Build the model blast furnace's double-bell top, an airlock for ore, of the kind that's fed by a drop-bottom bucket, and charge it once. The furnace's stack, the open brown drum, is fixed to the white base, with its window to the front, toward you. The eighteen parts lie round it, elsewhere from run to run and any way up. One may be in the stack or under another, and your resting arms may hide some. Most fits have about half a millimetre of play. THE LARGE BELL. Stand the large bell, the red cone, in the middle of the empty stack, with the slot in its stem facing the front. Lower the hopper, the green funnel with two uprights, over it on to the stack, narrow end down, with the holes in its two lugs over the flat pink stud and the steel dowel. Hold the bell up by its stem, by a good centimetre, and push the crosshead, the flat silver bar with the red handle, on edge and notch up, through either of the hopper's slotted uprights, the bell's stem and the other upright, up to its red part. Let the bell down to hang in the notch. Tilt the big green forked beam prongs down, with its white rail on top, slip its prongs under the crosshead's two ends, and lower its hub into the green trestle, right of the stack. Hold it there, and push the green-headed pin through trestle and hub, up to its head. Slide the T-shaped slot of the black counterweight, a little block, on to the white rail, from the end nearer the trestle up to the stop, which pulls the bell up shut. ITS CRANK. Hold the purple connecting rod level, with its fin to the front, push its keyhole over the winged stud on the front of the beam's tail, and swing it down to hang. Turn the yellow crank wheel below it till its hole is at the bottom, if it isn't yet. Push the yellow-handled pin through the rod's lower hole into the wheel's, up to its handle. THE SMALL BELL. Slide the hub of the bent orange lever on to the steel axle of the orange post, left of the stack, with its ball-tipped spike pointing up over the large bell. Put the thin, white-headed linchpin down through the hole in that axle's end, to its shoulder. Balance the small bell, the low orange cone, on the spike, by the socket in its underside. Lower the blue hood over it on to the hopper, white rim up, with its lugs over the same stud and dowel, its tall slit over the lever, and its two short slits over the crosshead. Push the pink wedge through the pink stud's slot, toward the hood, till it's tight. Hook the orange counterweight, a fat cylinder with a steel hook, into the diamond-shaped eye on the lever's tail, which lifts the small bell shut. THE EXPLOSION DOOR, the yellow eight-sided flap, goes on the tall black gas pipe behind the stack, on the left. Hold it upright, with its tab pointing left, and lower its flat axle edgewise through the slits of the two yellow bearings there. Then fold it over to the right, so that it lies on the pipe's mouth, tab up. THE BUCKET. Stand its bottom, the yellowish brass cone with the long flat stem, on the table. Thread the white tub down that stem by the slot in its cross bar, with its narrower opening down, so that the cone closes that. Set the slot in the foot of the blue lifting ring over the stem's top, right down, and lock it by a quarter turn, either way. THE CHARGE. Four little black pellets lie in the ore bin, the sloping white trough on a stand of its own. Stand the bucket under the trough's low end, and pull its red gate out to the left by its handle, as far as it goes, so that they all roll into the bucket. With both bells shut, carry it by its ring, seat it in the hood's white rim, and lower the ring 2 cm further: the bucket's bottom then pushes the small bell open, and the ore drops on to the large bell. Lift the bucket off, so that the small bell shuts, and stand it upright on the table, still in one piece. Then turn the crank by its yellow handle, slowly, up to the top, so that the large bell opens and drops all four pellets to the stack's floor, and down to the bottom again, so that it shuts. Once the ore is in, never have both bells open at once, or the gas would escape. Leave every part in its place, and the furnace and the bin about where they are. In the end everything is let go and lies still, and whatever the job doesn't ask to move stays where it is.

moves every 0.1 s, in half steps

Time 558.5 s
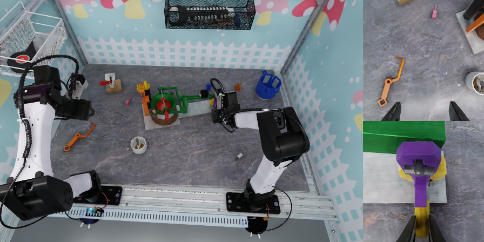C557 R540707397487573567598500519015 L412659362511587547598499480053

R497486516508502502490
R497486520508502502490
R497486520508502502490
R497486520508502502490
R497484518508502502490
R499480514508502502490
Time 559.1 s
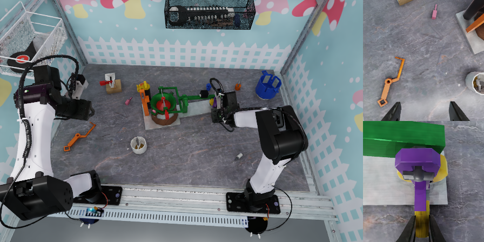C557 R540708398487574567598500519015 L412659362511587547598499480053

R499480514510502501490
R499480514510502501490
R499480514510502501490
R499480514508502502490
R499480514508502502490
R499480514508502502490
R499480514510502501490
R499480514508502502490
R499480512508502502490
R500484504508502502490
R502486498506500502490
R502486496506500502490
R503490490
R503492486504500502490
R505494482
R505496476500500500490
R506498470
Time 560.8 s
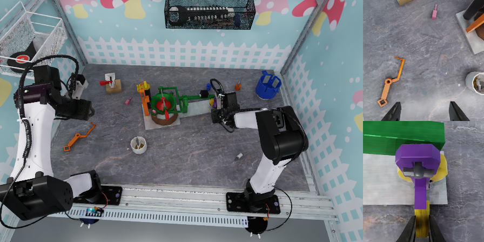C557 R540708398487573568598500519015 L412659362511587547598499480053

R508500465
R506502468
R506506470
R506512470492500498490
